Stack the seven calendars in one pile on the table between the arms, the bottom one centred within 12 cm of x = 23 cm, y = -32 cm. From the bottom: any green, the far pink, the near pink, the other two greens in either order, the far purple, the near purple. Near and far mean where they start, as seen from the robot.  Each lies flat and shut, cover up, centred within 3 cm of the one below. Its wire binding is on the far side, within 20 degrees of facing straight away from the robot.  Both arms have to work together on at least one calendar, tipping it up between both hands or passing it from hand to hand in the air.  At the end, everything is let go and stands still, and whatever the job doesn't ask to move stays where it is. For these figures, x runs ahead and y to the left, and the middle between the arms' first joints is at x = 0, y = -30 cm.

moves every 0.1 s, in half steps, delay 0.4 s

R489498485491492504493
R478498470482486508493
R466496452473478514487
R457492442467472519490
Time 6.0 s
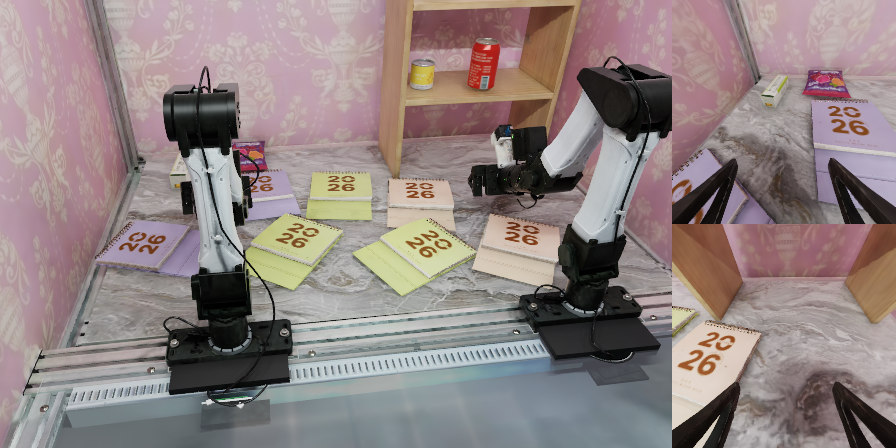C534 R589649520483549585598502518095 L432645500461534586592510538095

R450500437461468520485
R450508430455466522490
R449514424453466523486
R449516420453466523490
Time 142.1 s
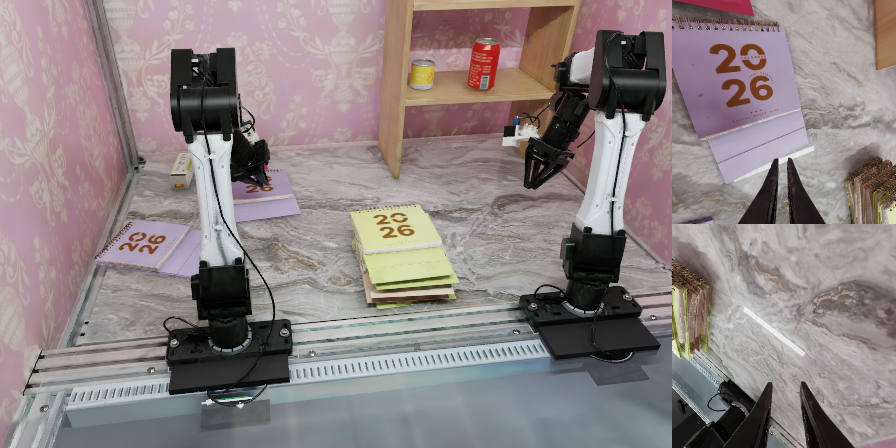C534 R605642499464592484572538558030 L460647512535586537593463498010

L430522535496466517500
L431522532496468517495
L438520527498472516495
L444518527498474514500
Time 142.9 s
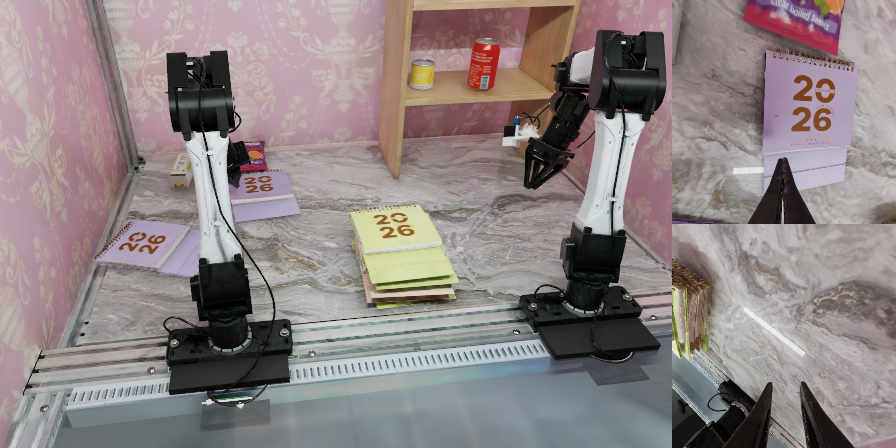C534 R605642499464592484572538558030 L442653520513591540593475526001

L465514515498486510500
L464516513498486510500
L463516516498486510500
L468514512498488510500
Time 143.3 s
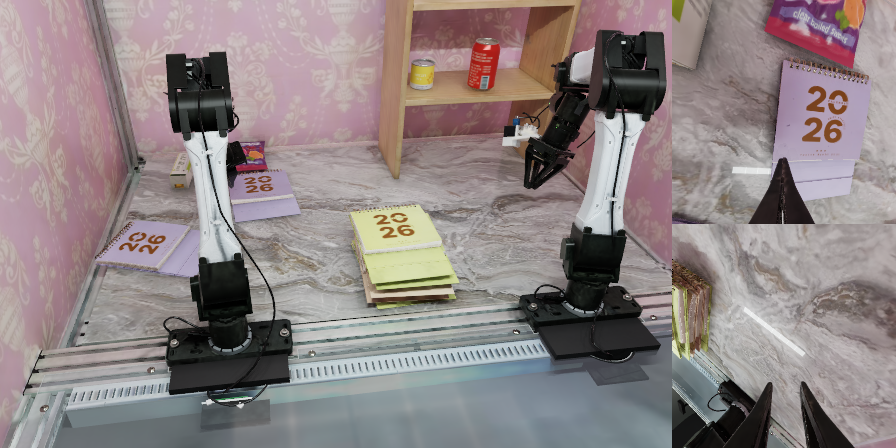C534 R605642499464592484572538558030 L438654522507591540592478533000

L474512509500490509500
L479510507499492507500
L481510506499492507500
L483510505499494507500
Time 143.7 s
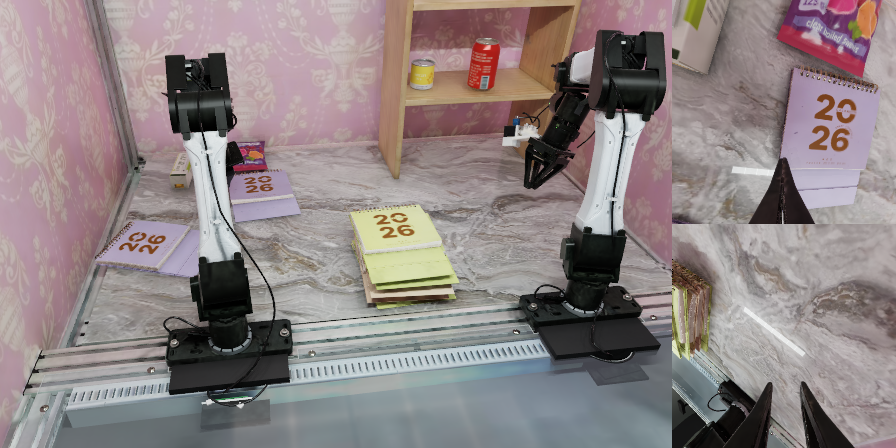C534 R605642499464592484572538558030 L436655523504592539591480537000

L483510505499494507500
L485508506500496504500
L490504507
L492498506
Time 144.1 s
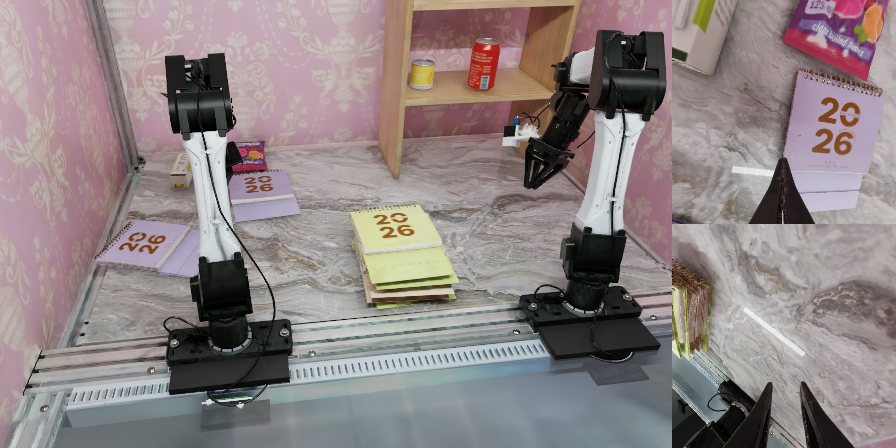C534 R605642499464592484572538558030 L435655524503592539590480539000

L497496503
hold
hold
hold
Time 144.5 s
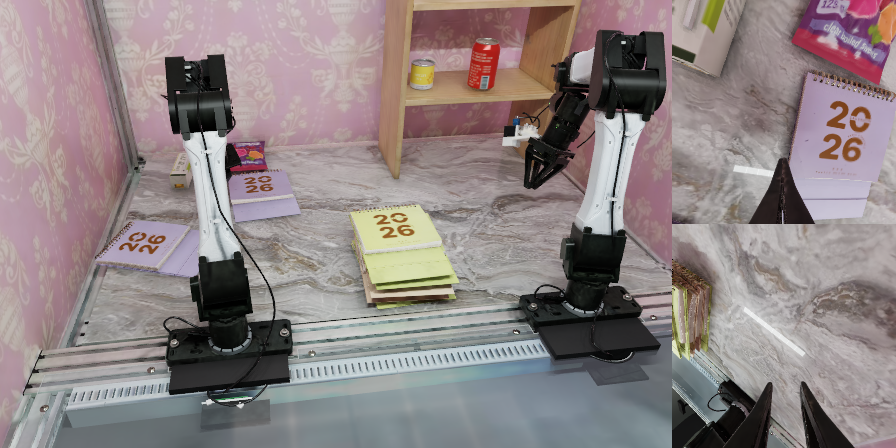C534 R605642499464592484572538558030 L433656524500592538590483541000

L502512499
L501524497
L500532496
L502538490
L502540486
L502536486
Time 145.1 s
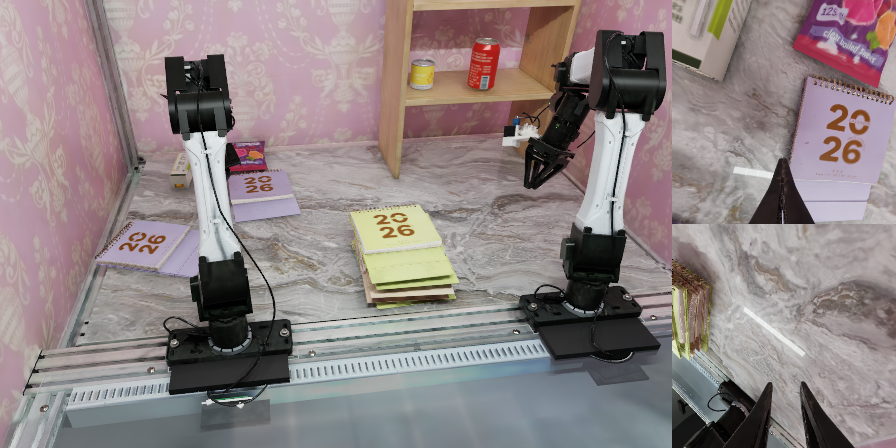C534 R605642499464592484572538558030 L432656525499592540590483541000

L503532488
L503532488
L503532488
L503528488
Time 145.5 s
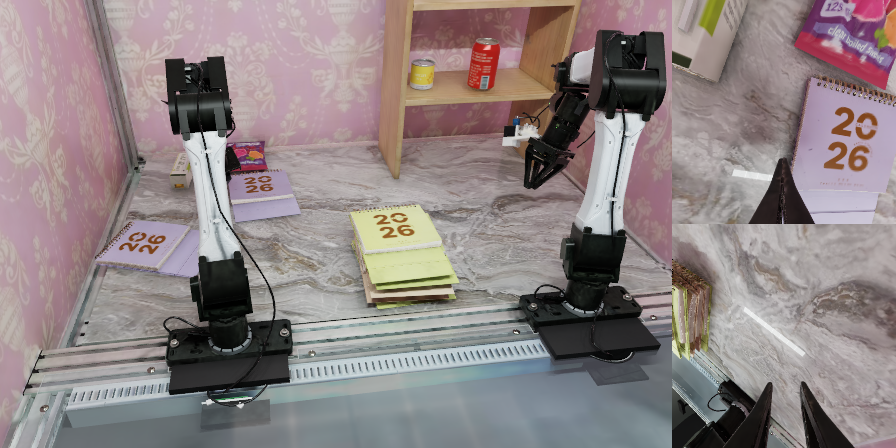C534 R605642499464592484572538558030 L432659525499591540590483541000

L503524488
L503518488
L504518485
L504518485
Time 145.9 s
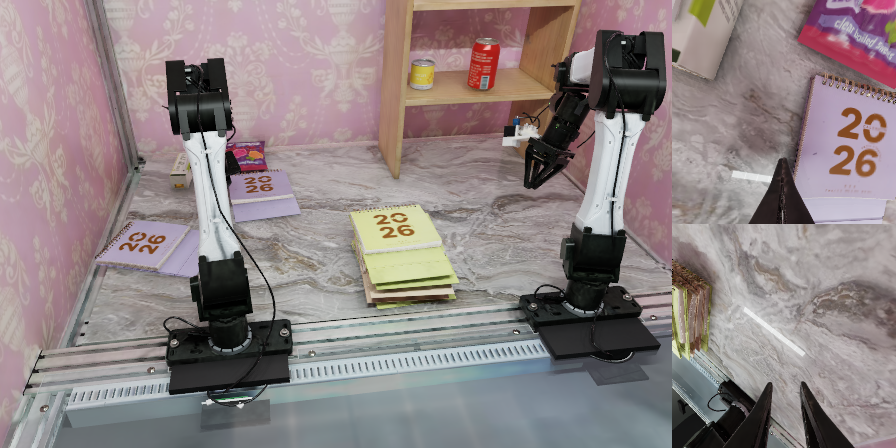C534 R605642499464592484572538558030 L432662525499591541590483541000

L504518485
L503514488
L503508492
L502504495
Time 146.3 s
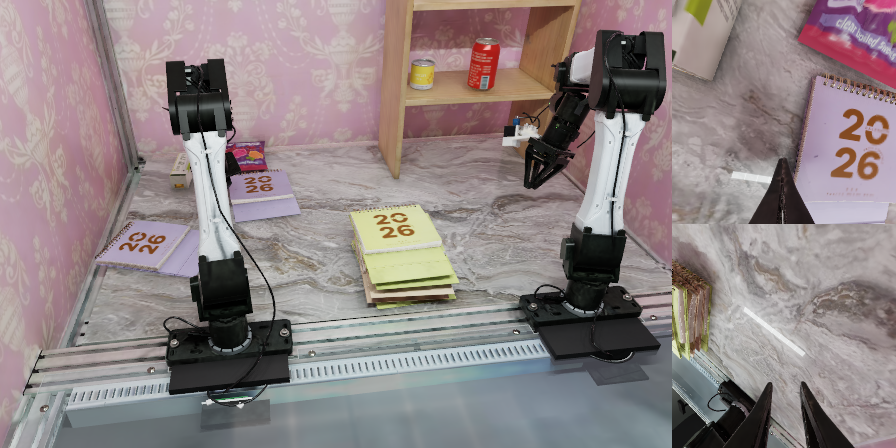C534 R605642499464592484572538558030 L432662526499591541590483541000

L503502497
hold
hold
hold
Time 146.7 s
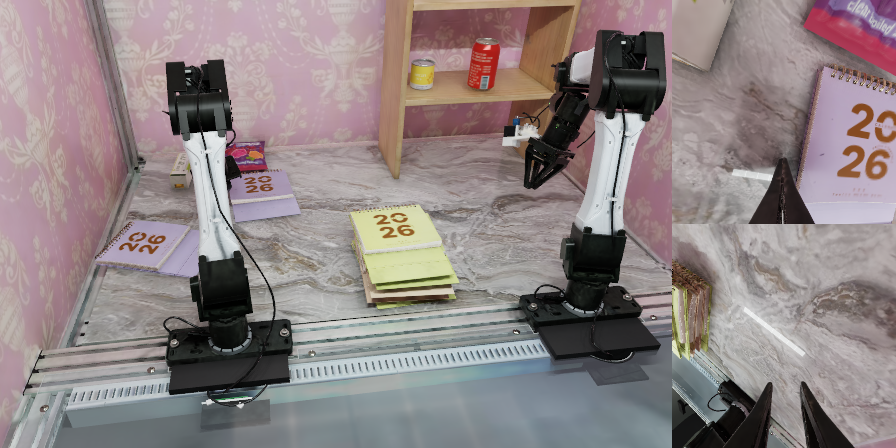C534 R605642499464592484572538558030 L432664524499592539590483541000

L521498497
L543498494
L563496494
L582494492
L594494489
L595494489
L595496489
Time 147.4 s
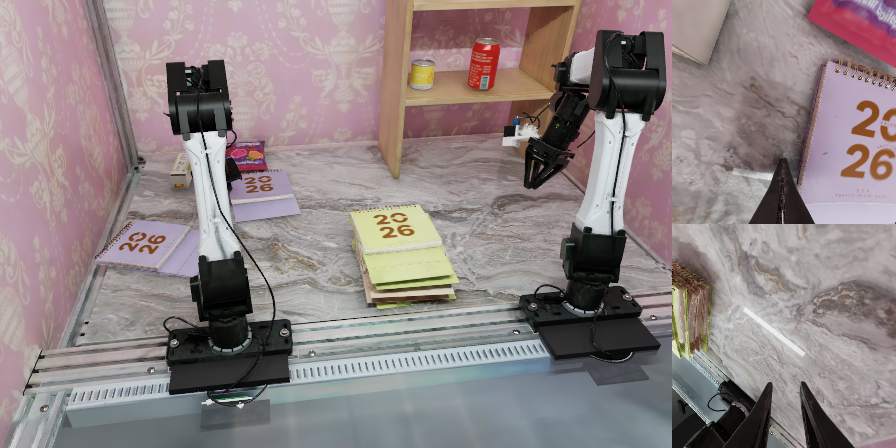C534 R605642499464592484572538558030 L433665523498592539589484542000

L594496489
L591496488497496497500
L593496488
L591496488
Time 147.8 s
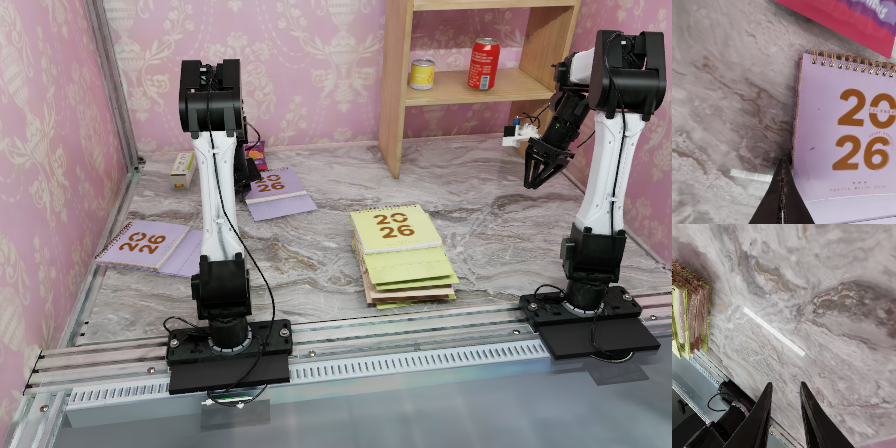C534 R605642499464592484572538558030 L444665523497592540590485541000

L587496490497496499500
L577496492496494502500
L568496496497494503500
L546496500498494501500
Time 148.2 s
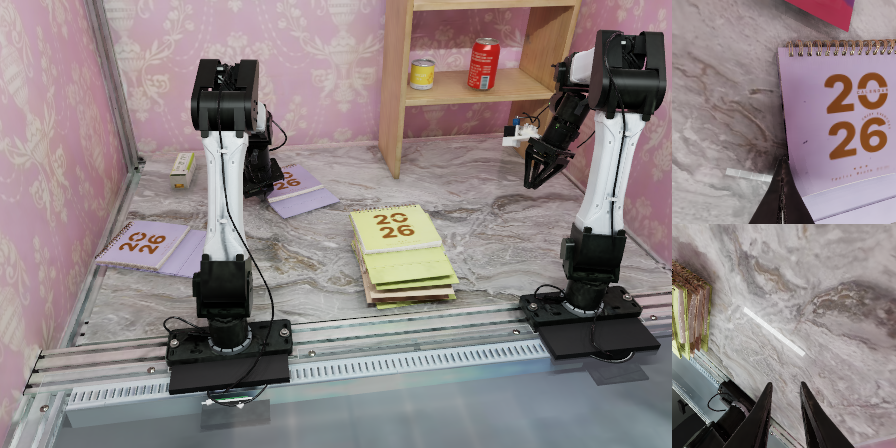C534 R605642499464592484572538558030 L457665524496592540590486541000

L523496503
L490480498
L473464494
L477442493
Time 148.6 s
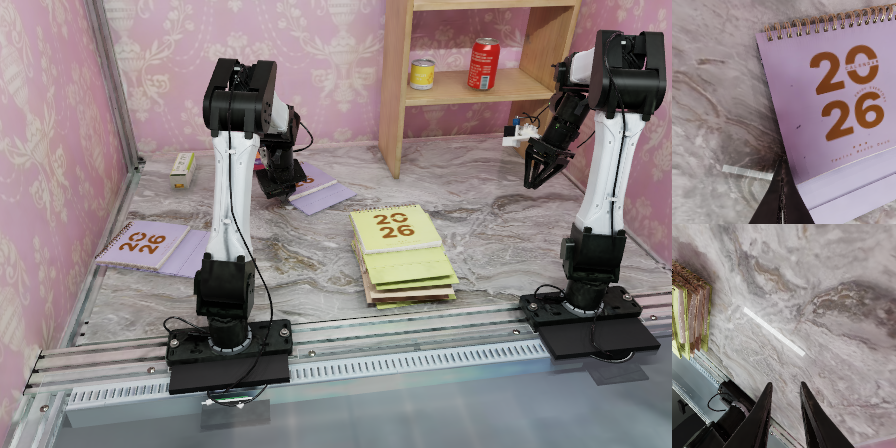C534 R605642499464592484572538558030 L469665522496592539590487541000

L480420494
L493410499
L503406507507502501500
L498422529511512500500
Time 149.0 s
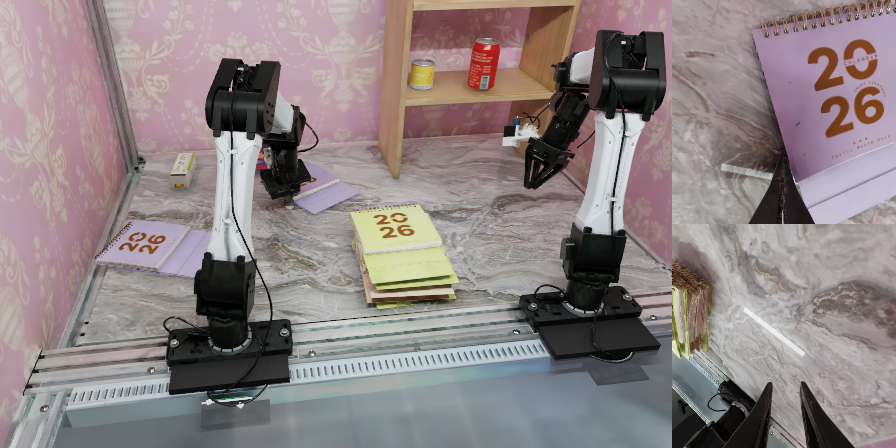C534 R605642499464592484572538558030 L470665522495592538590487542000

L490440548513520501500
L480458570515530500500
L475478583517536499500
L482498573513534501500
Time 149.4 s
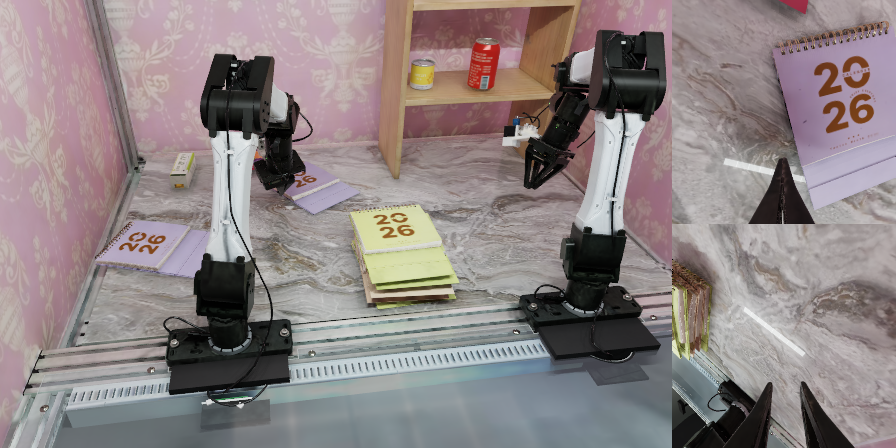C534 R605642499464592484572538558030 L467658522495593537589488544000

L485506576513538501500
L490500581517540499500
L493488584521536497500
L492484576522534499500
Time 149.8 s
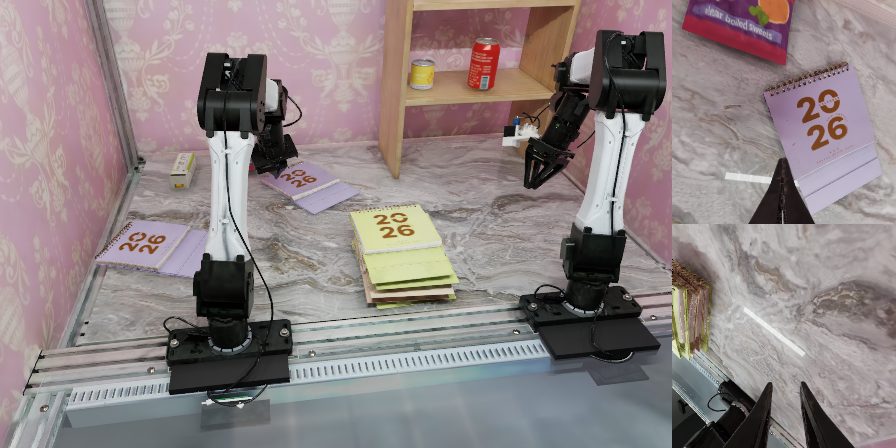C534 R605642499464592484572538558030 L463653531499590543593484534000

L496484565517530499500
L502484558517528499500
L502486549514524498500
L504486533511518500500
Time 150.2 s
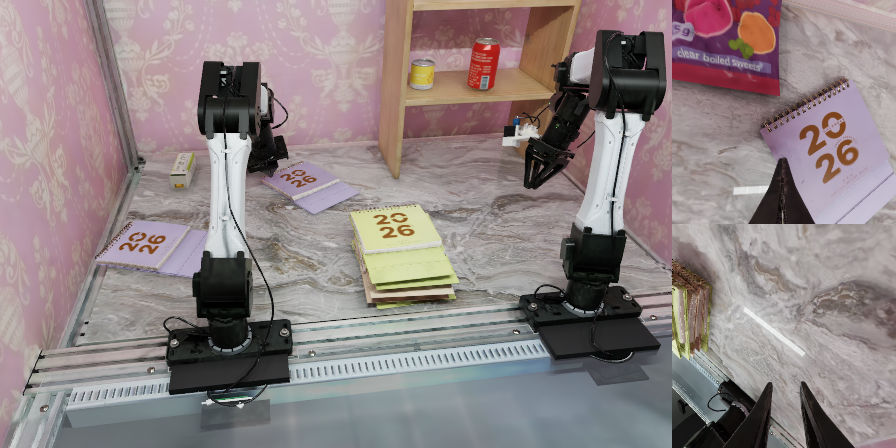C534 R605642499464592484572538558030 L459657541506588547597483519000

L503486531511516500500
L502486530509514500500
L502486530510514498500
L500488530508512499500
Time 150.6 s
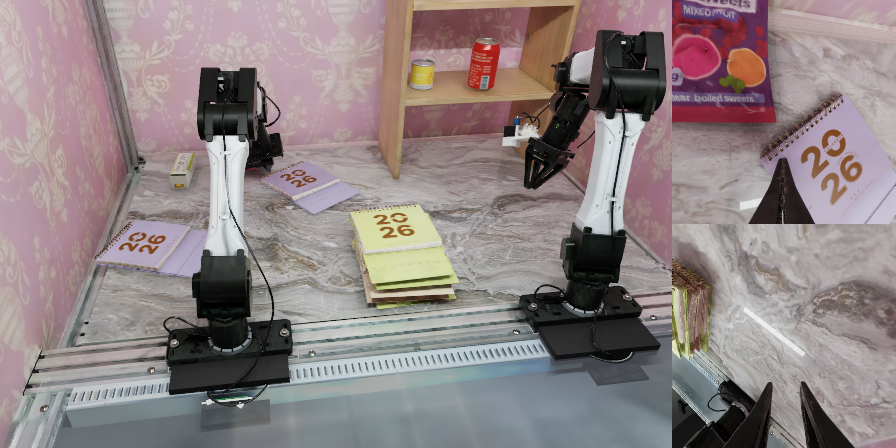C534 R605642499464592484572538558030 L458657549512586550598482508000

L499490527508512499500
L501488526508512499500
L504488518506510499500
L504488514504508498500
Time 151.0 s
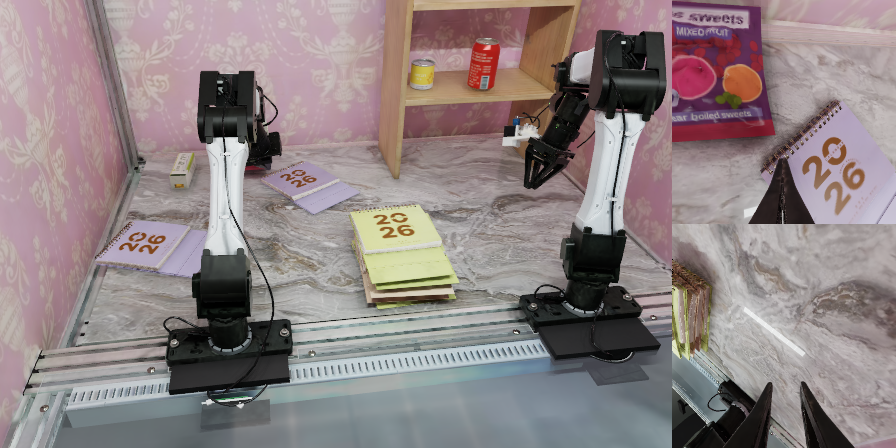C534 R605642499464592484572538558030 L457657552515584552598481503000

L507486510504506498500
L506486508504506498500
L505488507
L505488507
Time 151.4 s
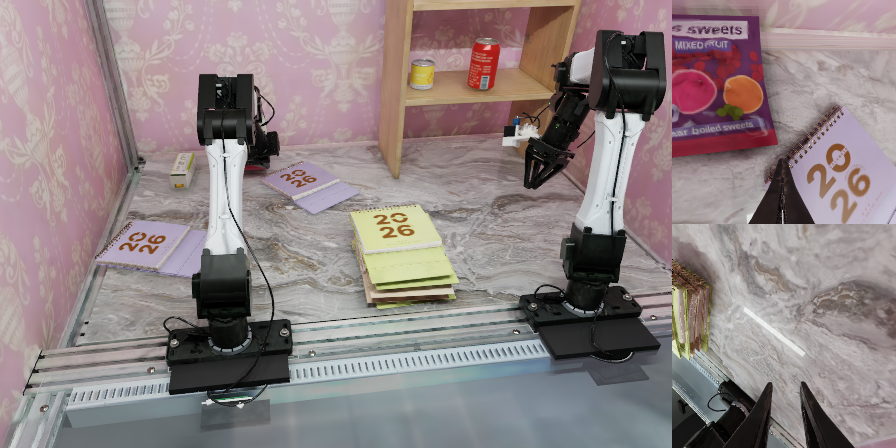C534 R605642499464592484572538558030 L456658554516583553598481499000

L503490507
L502494505
hold
hold
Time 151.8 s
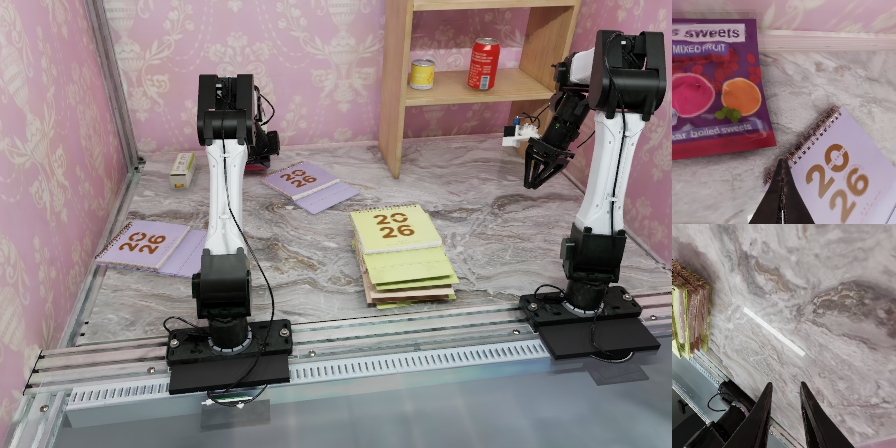C534 R605642499464592484572538558030 L457657555517583553598481498000

hold
hold
hold
hold
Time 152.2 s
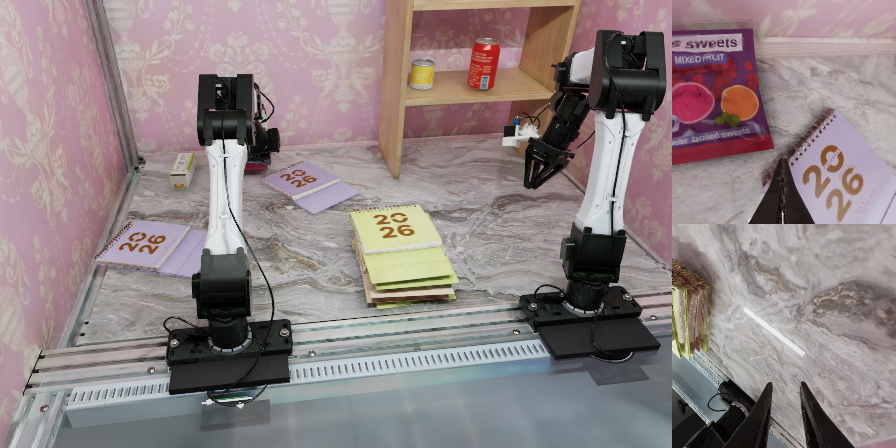C534 R605642499464592484572538558030 L457656556518582554598481496000

L482504504
L470508507
L468510507
L479520503
L495524498
L508526499
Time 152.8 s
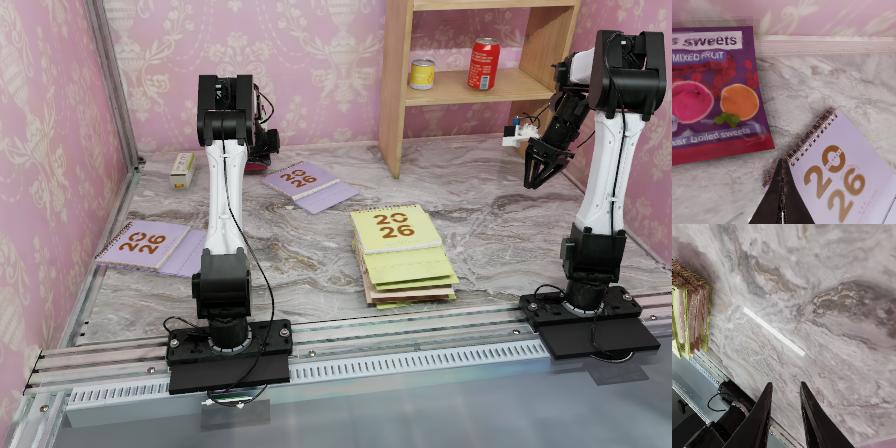C534 R605642499464592484572538558030 L456657556519582554598481496000

L509526500
L510530498
L510528498
L510528498
